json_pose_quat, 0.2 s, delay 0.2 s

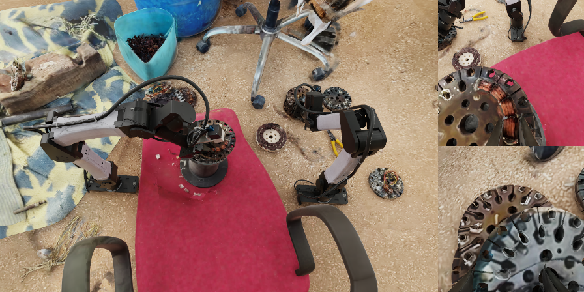R 404 -374 48, 76 -5 -65, -18 -97 -14, 62. L 35 18 330, 0 -72 -69, -100 4 -3, 15. Camera -294 -22 1043, 43 2 -90, 5 -100 0
{"right": {"position": [0.404, -0.374, 0.048], "rotation": [0.026, -0.901, 0.114, -0.418], "gripper": 0.062}, "left": {"position": [0.035, 0.018, 0.330], "rotation": [0.270, 0.633, -0.668, 0.282], "gripper": 0.015}}

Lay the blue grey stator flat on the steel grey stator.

{"right": {"position": [0.403, -0.374, 0.060], "gripper": 0.021}, "left": {"position": [0.036, 0.017, 0.340], "gripper": 0.000}}
